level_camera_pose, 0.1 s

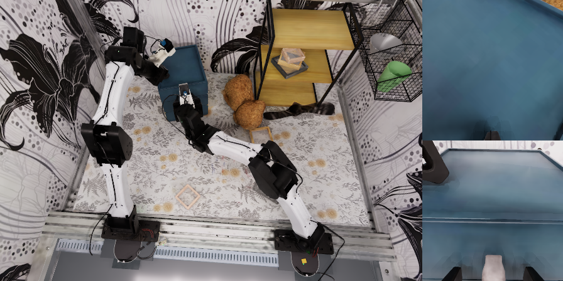R -96 742 563, -22 20 95, 97 -1 23, 47. L -166 684 620, 44 79 43, 70 -1 -71, 0. Camera 922, 0 89 46, 100 0 0
R476686391478520595597499523047 L458671405544579543570499429000

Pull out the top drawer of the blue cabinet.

R476685391478519596597499523048 L457677401543581539571496429000
